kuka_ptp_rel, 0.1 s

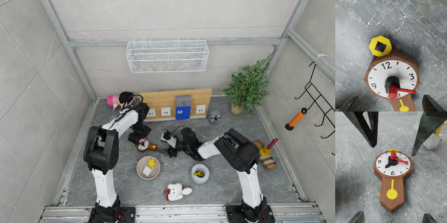R joints 40 121 55 40 -33 -15, 324 89 45, 22 90 -37, 97 -24 0, 62. L joints -17 112 86 -64 -1 -73, 350 201 63, -1 1 -100, 83 -55 -1, 73. Camera -132 49 879, 65 0 -76, -1 -100 -1

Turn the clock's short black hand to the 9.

R: PTP_REL {A1 0.00, A2 -0.05, A3 0.03, A4 0.00, A5 0.01, A6 0.00}
R: GRIP(60.6)
L: PTP_REL {A1 0.02, A2 0.07, A3 0.11, A4 -0.16, A5 -0.03, A6 6.66}
L: GRIP(56.9)
